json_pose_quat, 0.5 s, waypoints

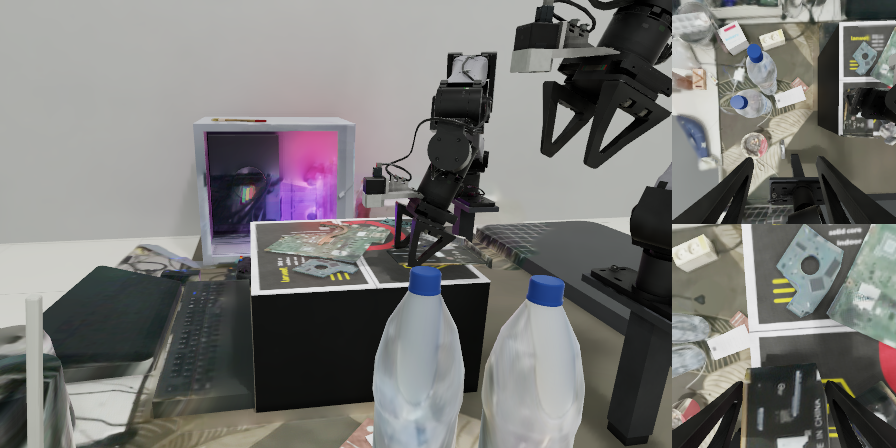R 309 131 252, 40 0 -91, -7 -100 -3, 85. L 213 363 447, 41 -1 -91, -1 -100 1, 68. Camera 543 806 507, -16 -94 -29, -99 16 1
{"right": {"position": [0.309, 0.131, 0.252], "rotation": [0.006, -0.978, 0.035, -0.207], "gripper": 0.085}, "left": {"position": [0.213, 0.363, 0.447], "rotation": [0.005, 0.978, -0.002, 0.210], "gripper": 0.068}}

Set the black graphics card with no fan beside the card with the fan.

{"right": {"position": [0.312, 0.128, 0.231], "rotation": [-0.014, -0.977, 0.035, -0.209], "gripper": 0.044}, "left": {"position": [0.213, 0.363, 0.448], "rotation": [0.005, 0.977, -0.008, 0.211], "gripper": 0.069}}
